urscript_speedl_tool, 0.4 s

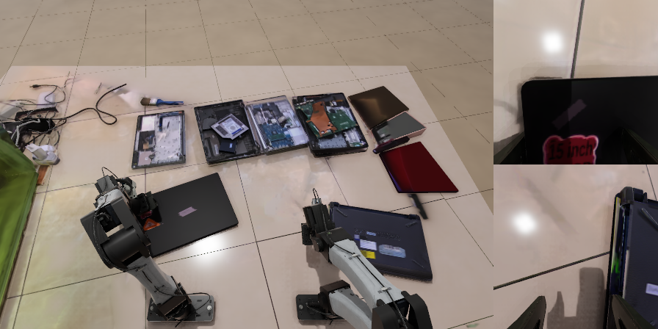R 250 883 332, 19 86 46, 98 -19 -5, 61. L -387 921 436, 11 92 38, 90 -26 36, 87. Camera 948, 0 82 57, 100 0 0

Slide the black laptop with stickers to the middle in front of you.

speedl(in_tool([0.000, 0.000, 0.000, 0.00, 0.00, 0.00]), a=5) # right
rq_move(85) # right
speedl(in_tool([-0.016, 0.089, 0.018, -0.25, -0.04, 0.07]), a=5) # left
rq_move(18) # left
